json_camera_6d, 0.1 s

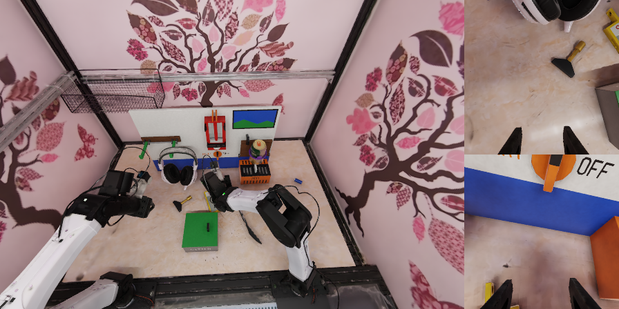R -58 115 881, -5 -28 96, 97 -23 -1, 54. L -320 187 690, 9 24 97, 98 16 -13, 38. Camera 817, 1 -66 -75
{"right": {"position": [-0.058, 0.115, 0.881], "rotation": [-0.222, -0.934, -0.282, 0.974, -0.227, -0.013], "gripper": 0.054}, "left": {"position": [-0.320, 0.187, 0.690], "rotation": [0.190, -0.957, 0.219, 0.978, 0.165, -0.129], "gripper": 0.038}}

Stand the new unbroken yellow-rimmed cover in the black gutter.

{"right": {"position": [-0.056, 0.140, 0.861], "rotation": [-0.269, -0.962, -0.037, 0.962, -0.270, 0.028], "gripper": 0.063}, "left": {"position": [-0.320, 0.187, 0.690], "rotation": [0.190, -0.957, 0.219, 0.978, 0.165, -0.129], "gripper": 0.039}}
